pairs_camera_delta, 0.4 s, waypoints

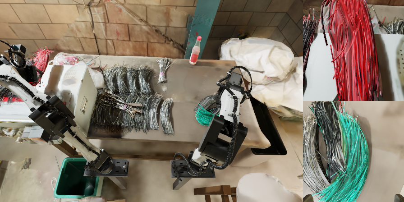R 377 40 853, 36 34 87, 32 83 -46, 94. L -519 -124 753, 2 -20 98, 100 -2 -2, 35. Camera 877, 1 -56 -83

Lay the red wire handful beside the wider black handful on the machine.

R: position x=+2 y=+1 z=+2 rotation rx=-0.2 ry=+0.1 rz=-0.2 grip=+1 | L: position x=-2 y=+2 z=+3 rotation rx=-0.4 ry=+0.7 rz=+0.1 grip=-10
